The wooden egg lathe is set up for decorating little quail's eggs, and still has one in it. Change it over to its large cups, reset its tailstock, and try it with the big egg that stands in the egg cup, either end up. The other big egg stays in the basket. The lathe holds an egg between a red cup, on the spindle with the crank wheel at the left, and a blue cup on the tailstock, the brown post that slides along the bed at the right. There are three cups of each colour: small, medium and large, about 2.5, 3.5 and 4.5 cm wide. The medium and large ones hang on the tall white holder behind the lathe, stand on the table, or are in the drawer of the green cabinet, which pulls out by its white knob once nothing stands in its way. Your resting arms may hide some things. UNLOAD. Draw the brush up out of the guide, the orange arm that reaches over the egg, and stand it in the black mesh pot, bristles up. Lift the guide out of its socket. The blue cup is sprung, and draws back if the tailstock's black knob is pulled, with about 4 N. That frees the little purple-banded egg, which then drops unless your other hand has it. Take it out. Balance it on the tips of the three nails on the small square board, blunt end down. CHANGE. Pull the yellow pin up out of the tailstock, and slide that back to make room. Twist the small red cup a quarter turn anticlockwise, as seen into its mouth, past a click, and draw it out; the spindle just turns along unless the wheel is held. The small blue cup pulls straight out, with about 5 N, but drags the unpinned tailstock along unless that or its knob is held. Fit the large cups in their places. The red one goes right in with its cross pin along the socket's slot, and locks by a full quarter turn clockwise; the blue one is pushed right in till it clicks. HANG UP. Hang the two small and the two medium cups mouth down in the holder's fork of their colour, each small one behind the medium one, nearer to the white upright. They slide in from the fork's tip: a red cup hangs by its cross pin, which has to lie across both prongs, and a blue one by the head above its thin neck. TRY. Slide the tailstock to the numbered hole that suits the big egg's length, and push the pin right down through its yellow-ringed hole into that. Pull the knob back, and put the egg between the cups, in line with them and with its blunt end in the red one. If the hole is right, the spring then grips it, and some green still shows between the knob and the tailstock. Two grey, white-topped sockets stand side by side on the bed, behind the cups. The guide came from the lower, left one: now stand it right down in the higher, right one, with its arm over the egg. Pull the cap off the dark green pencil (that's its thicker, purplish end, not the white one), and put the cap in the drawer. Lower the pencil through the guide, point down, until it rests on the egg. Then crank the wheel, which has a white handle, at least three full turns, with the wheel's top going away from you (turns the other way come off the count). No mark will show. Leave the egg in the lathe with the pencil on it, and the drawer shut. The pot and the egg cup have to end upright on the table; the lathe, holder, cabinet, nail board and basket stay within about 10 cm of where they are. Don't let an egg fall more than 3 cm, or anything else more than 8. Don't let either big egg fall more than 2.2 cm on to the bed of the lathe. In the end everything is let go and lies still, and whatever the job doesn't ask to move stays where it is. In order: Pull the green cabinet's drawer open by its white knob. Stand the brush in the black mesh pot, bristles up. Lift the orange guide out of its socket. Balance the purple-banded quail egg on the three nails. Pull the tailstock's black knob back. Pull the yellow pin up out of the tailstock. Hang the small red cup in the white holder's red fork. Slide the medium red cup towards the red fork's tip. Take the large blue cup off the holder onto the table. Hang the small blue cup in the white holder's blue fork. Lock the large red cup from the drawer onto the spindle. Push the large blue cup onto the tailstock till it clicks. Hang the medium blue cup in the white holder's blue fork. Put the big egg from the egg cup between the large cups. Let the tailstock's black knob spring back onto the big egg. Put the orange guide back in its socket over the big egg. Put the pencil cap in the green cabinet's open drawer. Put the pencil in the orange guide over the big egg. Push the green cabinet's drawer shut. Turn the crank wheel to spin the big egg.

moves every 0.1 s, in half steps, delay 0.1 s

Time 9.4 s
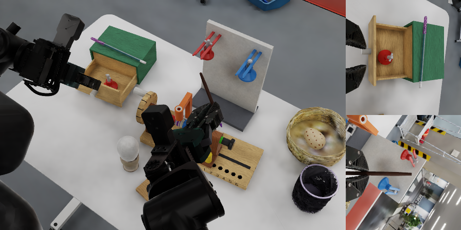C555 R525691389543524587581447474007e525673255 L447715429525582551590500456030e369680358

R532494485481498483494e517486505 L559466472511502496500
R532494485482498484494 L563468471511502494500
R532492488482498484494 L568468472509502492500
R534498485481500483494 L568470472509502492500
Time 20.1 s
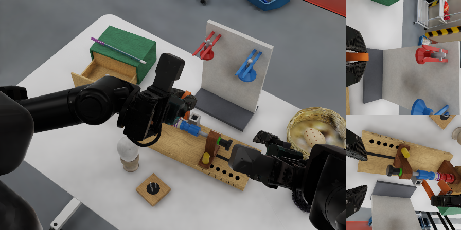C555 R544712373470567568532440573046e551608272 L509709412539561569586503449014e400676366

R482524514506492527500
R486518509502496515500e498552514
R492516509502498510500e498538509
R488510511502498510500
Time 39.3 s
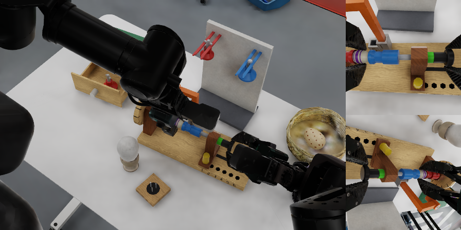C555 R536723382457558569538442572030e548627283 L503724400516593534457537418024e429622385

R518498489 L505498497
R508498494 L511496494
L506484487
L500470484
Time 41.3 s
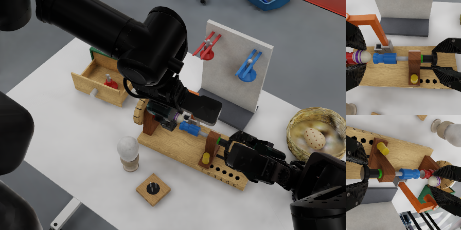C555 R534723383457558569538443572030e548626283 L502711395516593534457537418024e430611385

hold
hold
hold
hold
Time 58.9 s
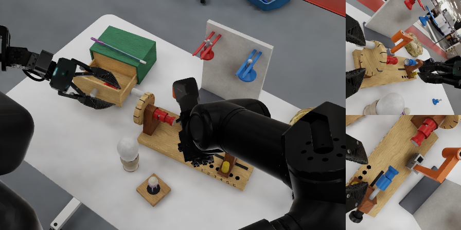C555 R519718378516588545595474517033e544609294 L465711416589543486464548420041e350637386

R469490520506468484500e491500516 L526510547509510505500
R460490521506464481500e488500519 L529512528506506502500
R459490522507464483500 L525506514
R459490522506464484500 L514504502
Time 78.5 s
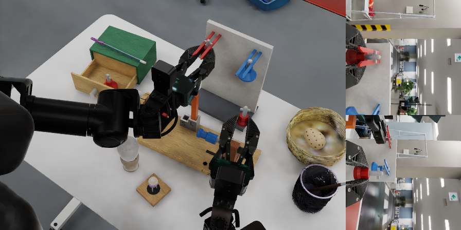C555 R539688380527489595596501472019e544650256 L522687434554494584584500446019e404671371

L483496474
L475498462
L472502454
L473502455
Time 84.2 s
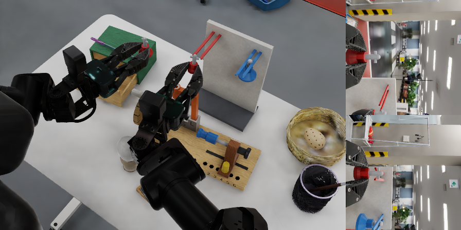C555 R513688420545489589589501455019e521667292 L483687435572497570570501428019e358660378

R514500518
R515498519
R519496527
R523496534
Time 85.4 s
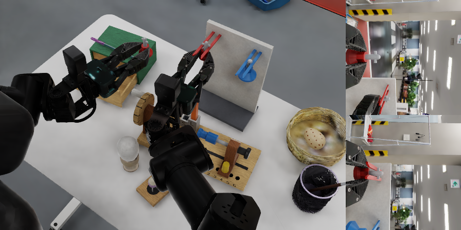C555 R520688431545489589589501455019e515666299 L483687435572497570570501428019e358660378

R511502512
R508500509
R503502505
R503504503
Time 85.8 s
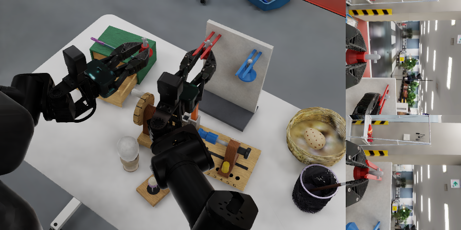C555 R521689433545488589589501455019e514666300 L483687435572497570570501428019e358660378

hold
hold
hold
hold
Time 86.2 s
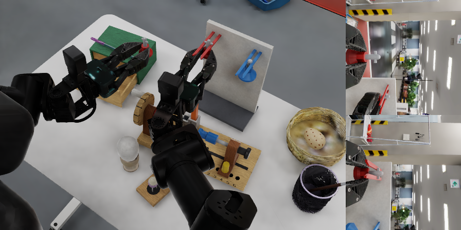C555 R522689433545488589589501455019e514666300 L483687435572497570570501428019e358660378

R500504500
R500506500
R500506500
R500500500
hold
R501498499
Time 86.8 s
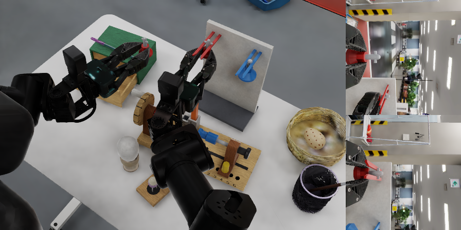C555 R521689433545489589589502455019e514666300 L483687435572497570570501428019e358660378

hold
R503498500
R504498501
R504498501
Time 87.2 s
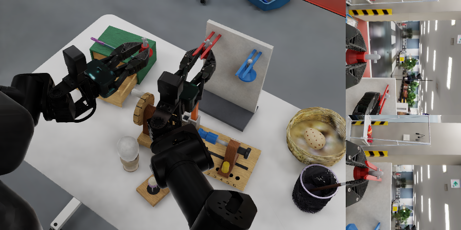C555 R521689433545489589589501455019e514666300 L483687435572497570570501428019e358660378

R503498500501500499516
R503498500501500499516
R500498500500500500514
R496496502501500501506
hold
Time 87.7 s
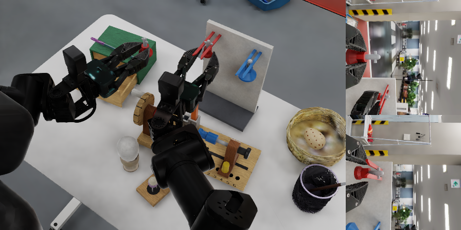C555 R522689433545489589589501455033e514666300 L483687435572497570570501428019e358660378

hold
hold
hold
hold
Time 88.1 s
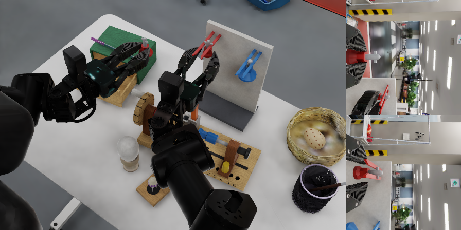C555 R522688433545488588589502455033e514666300 L483687435572497570570501428019e358660378

R499500499
R494502489
R489504479
R479510460
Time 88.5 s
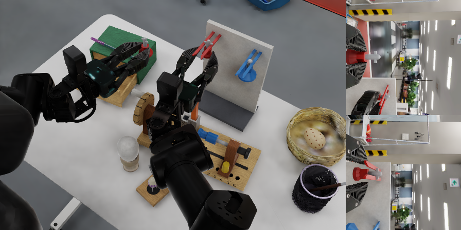C555 R520688431545488588589502455033e515667298 L483687435572497570570501428019e358660378

R471512442
R475510432
R484508427494498500500
R497506452
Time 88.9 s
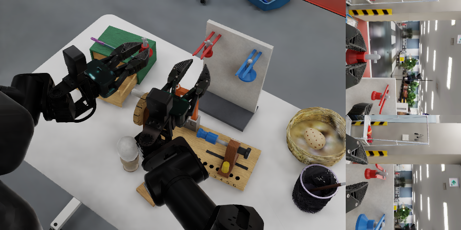C555 R516689419545489588589502454033e520667291 L483687435572497570570501428019e358660378

R522502460496500502500e528500456
R544500456493502502500e535496445
R551502454493502502500
R554500460495502503500
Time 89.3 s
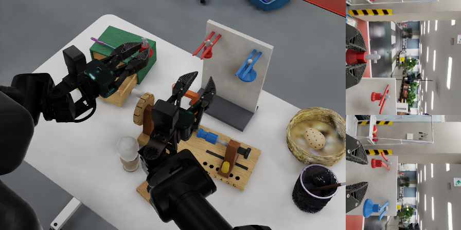C555 R521689411546493589589501454033e527666282 L483687435572497570570501428019e358660378

R560502459492502503500
R564500461490502502500
R563494480493500502500
R558494498
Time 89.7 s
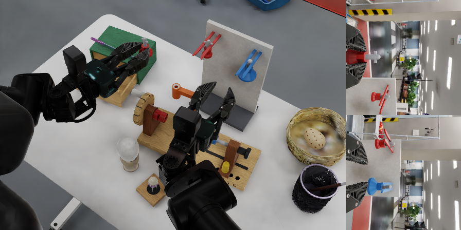C555 R533690404546499589589501454033e534662274 L483687435572497570570501428019e358660378

R544494501497502500500
R532498512
R521496521
R517496523e492508509
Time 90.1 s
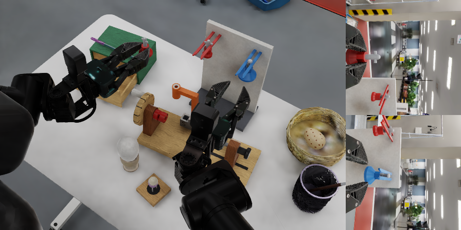C555 R539690406547501588588500453033e535660274 L483687435572497570570501428019e358660378

R513498519e492508506
R511502515
R508502509
R506498511
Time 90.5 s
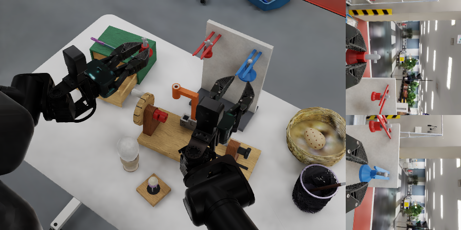C555 R541690409547500588588500453033e534661275 L483687435572497570570501428019e358660378

R509498514
R510496516
R508498512
R505496507
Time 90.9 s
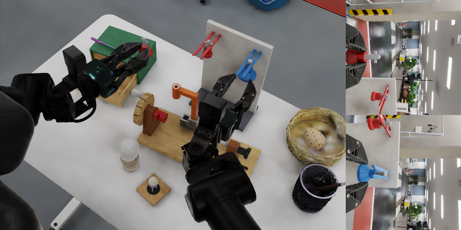C555 R542690411547500588588500453033e534661277 L483687435572497570570501428019e358660378

hold
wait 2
R506498511
R513498519
R517498529
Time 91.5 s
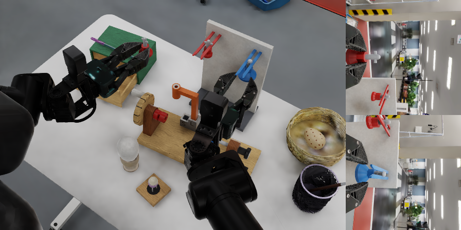C555 R544690413547501588588500453033e533661278 L483687435572497570570501428019e358660378

R521498534
R516496527
R511496518
R505498510500500500467
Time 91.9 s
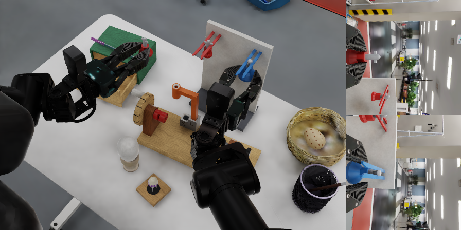C555 R547689418547500588588500453029e532661282 L483687435572497570570501428019e358660378

R502500504500500500467
R501500501500500500475
R500500500500500500482
R500500500500500500482
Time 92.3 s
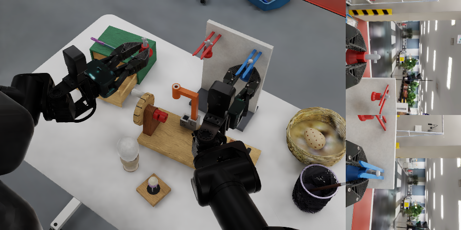C555 R547689419547500588588500453019e532661282 L483687435572497570570501428019e358660378

R500500500500500500482
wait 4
R495498493
R489496485
R482498469
R476502458
R472506454
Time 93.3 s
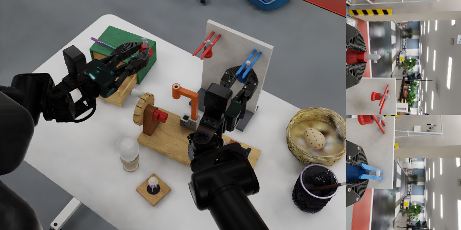C555 R544688414547500588588501453019e533661279 L483687435572497570570501428019e358660378

R473506455
R484506470e501510472
R487506475e498510475
R487502475
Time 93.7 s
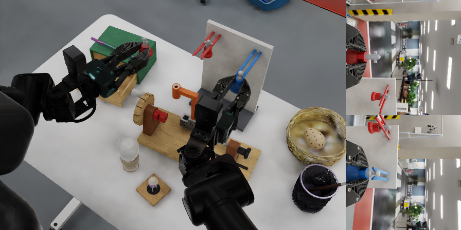C555 R539689408547500588588500453019e535662273 L483687435572497570570501428019e358660378

R486502474
R489504477
R493504483
R493504486
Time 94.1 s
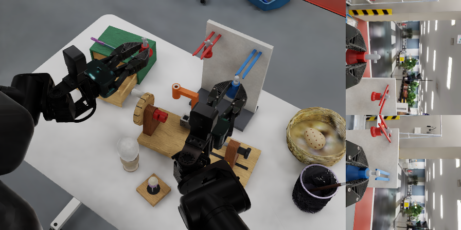C555 R537688404547500588588501453019e535662271 L483687435572497570570501428019e358660378

R493502486
R492504485
R493504483
R493504486
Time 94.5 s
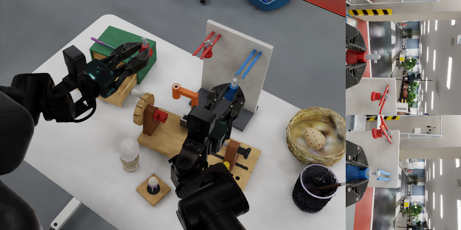C555 R536688402547500588588501453019e535662269 L483687435572497570570501428019e358660378

R498504490
R501504496
R503504497
R500504497
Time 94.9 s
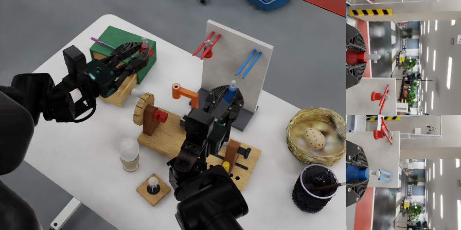C555 R535689401547500588588501453019e535662268 L483687435572497570570501428019e358660378

hold
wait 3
R498506485 L509500492
R494512471 L522500484500498500490
R487524451497500503490 L539498471500496500490
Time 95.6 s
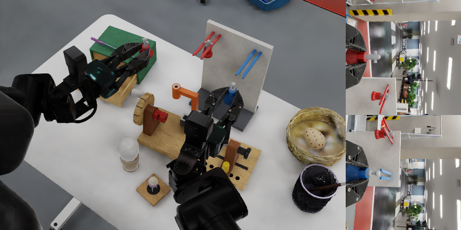C555 R535690398547500588588500453019e536662266 L484687434571497570570501429019e360661378

R482530439 L549496463500494500490
R483530440496502502490 L549496463
R483532440 L550496464497496500490
R481528440499502501490 L553498464499494501490
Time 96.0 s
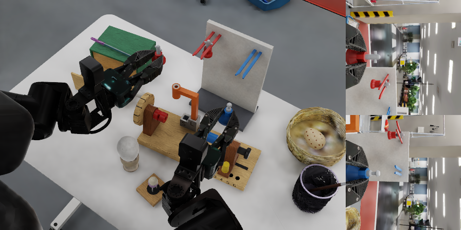C555 R532695386548502588588500452019e536662259 L493688428568499574574501432019e367666377

R482536433497502503490 L560494457500494500490
R487524457e494506465 L537498474e534524485
R488528460496500502490e489508467 L534498479500498500490e530522484
R486532453 L536502484499494501490
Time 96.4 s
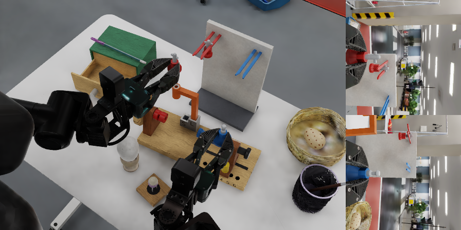C555 R529700376549504587587501451019e535663252 L502687421565499576576501435019e377670375

R483544440496502502490 L548500473499494501490
R492530461 L529496485
R491532465 L521496497
R489538458499502501490 L520500507
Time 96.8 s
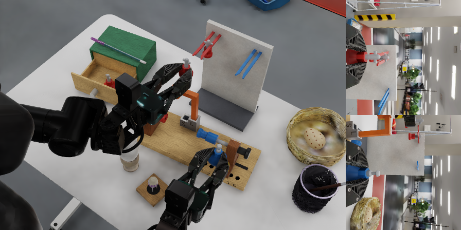C555 R526706368549505587587501451019e533665247 L509687418563500577577501437019e383673372

R485560444 L527498505500498500490
R489538467 L517498505
R489538467497500503490 L507498507
R486540461 L504500511
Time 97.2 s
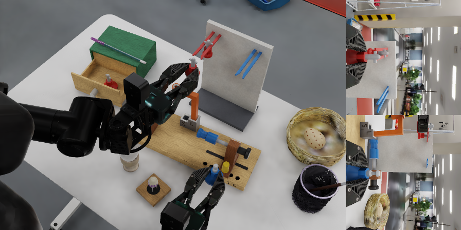C555 R524714359550507586586501450019e530667244 L512687418563500578578501437019e387673372

R483558447496502502490 L507498514
R488540465e479514481 L505496510
R488536474e478516483 L502494504
R493538475499502501490 L501496501
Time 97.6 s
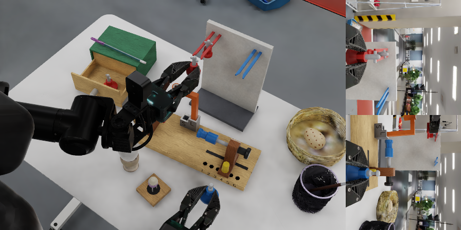C555 R522723351551508586586501449019e526669241 L513687419563500578578501437019e387673372

R491544471 L500496503
R492528479 L500496503
R494526489 L500496503
R496526496
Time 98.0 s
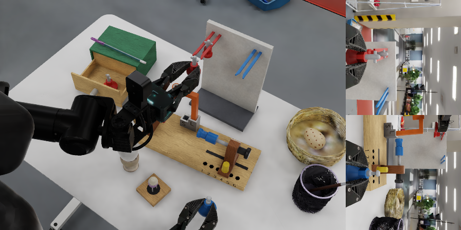C555 R521730346552510585585500448019e523672240 L513687420563500578578501437019e387673372

R494524498
R494520498
R496516499
R497512500
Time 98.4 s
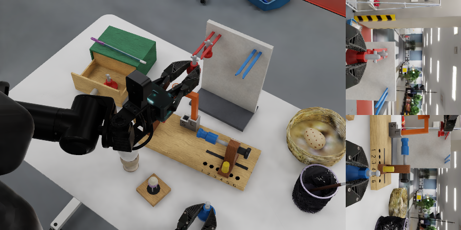C555 R521734345552510585585500448019e520674241 L513687420563500578578501437019e388673372

R496512502
R497512503
R497512503
R497508503
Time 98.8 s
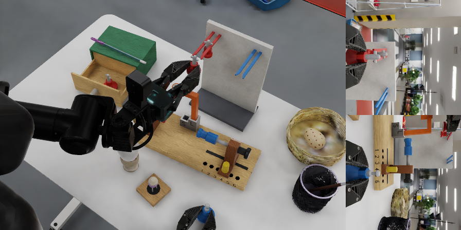C555 R521736345551510585586500448019e519675242 L513687420563500578578501437019e388673372

R497504503
hold
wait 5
R500504500 L502500504
R501508499 L505500507
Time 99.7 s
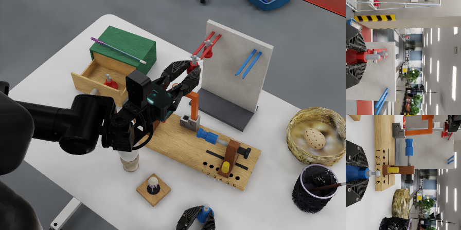C555 R520737346551510585586501448019e518676242 L513687420563500578578501437019e388673372

R501512499 L507500514
R500512500 L511500515
R500508500 L513500519
L513500519
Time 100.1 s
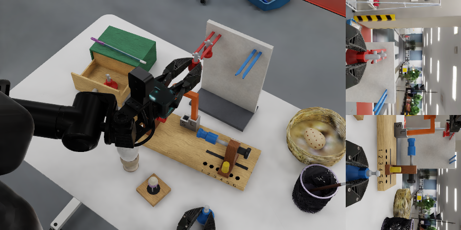C555 R521739346551510585586501448019e518677243 L515687423563500578578501437019e389673373

L511500515
R500500500499500501516 L509500511
R499500499499500501516 L509504511
R500500500500500500514 L508504512
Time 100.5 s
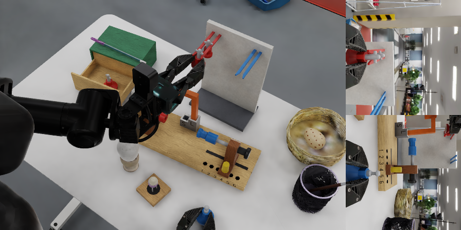C555 R520739346551510585586501448027e517677243 L517687426563500578578501437019e391672373

R501500499499500499506 L508504509
L504504504
L503506500
L501506499
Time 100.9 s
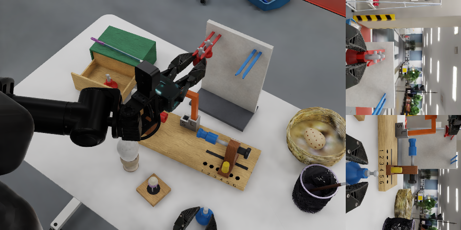C555 R520739345551511585586501448033e518676243 L517688427563500578578501437019e392672373

L503504497
L503504497
L503504497
L500502497
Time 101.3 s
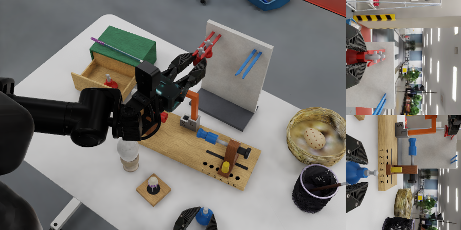C555 R521739345551511585586500448033e518676243 L517688427563500578578501437019e392672373

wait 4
L500504500
L500504500
L500506500
L500508500
L500506500
L500500500
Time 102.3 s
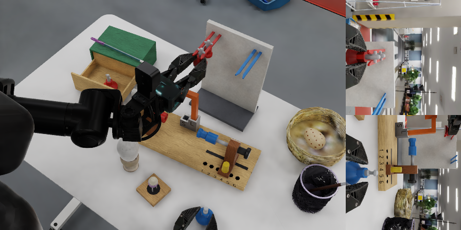C555 R521739345551511585586500448033e518676243 L517688427563499578578500437019e392673372

hold
hold
hold
hold
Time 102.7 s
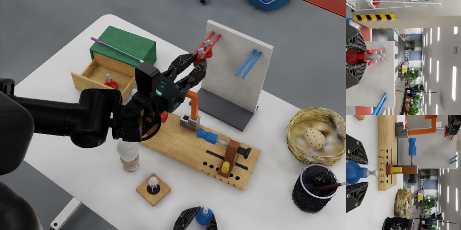C555 R521739345551511585586500448033e518676242 L518688427563500578578500437019e392673372

R495498493 L500500503500500500516
R489494485 L499500501501500499516
R481478473 L499500501501500499514
R478464465500500503500 L499500499500500500506
R480454477504502511500 L494500489
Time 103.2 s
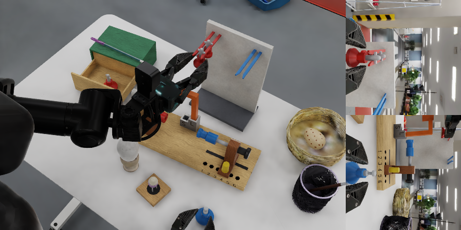C555 R517733341552510585585502448033e520674239 L517688427563500578578501437033e391673373

R485452490503506518500 L486500480
R491462510503510527500 L475506468501504501495
R496470523505512534500 L465508461500506506495
R499472534506512535500e496502499 L459514474499512513500
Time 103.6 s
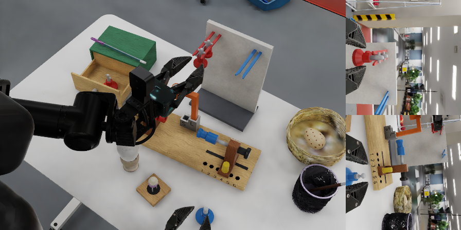C555 R516727342555518582580516443033e522671237 L512689422564501577577503436030e386671374

R498470536509512535500e494504500 L462512488498520517500
R499476531508514536500 L458514508500524524500
R494476534507512538500 L461508517500526527500
R497470537508512536500 L460504521500526527500
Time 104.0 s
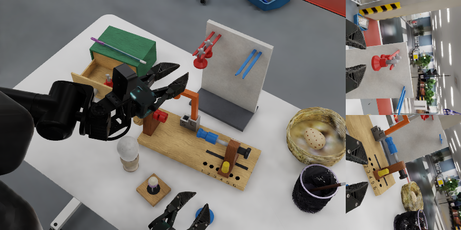C555 R516723348556529578568538437033e522672238 L504694422574515565564514424029e372664379

R497470537508512536500 L463504521500526524500
R497472537508512536500 L462506522500526524500e446448519
R497470540509514535500 L462508522500526527500
R497470540509514535500 L462502525502526525500
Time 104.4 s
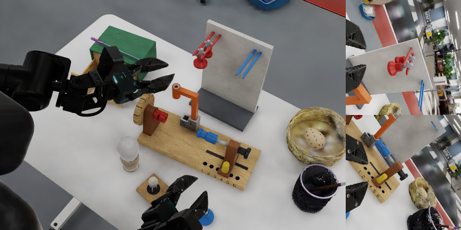C555 R516718355555539574550555433033e523672241 L496699425581532549544523413029e361653384

R497474537508512536500 L463500526502526525500
R498480538508512536500e488514516 L461506527502526525500
R500482543508514536500e483518519 L462508525500526527500
R498490541508514536500 L461510529500524527500
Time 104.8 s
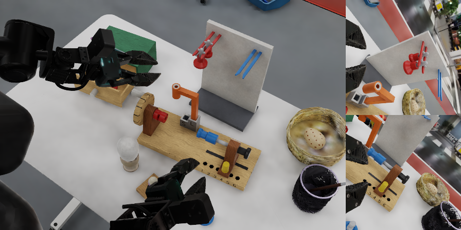C555 R516715362550550571528568432033e521675246 L488702428581549532520529406029e356643387

R497492543508514536500 L462506531502524525500
R499492544508514536500 L461510529502526525500
R499490547509514535500 L461510529502526525500
R500492545508514534500 L459510531502524528500
